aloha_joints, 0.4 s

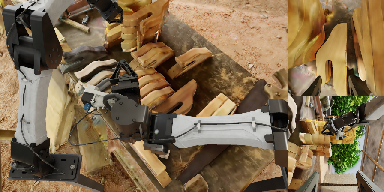R joints 83 146 118 26 73 -89, 228 170 196, 98 18 -1, 1 2 100, 63. L joints -14 138 131 -57 17 38, 541 229 112, 34 -38 -86, -81 -58 -7, 47. Camera -97 95 657, 47 3 -88, 4 -100 -2
[-0.249, 2.402, 2.291, -1.001, 0.288, 0.663, 0.51, 1.455, 2.545, 2.057, 0.448, 1.276, -1.554, 0.68]

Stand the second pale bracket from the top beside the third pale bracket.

[-0.257, 2.458, 2.322, -1.010, 0.320, 0.690, 0.52, 1.455, 2.545, 2.057, 0.448, 1.276, -1.554, 0.69]
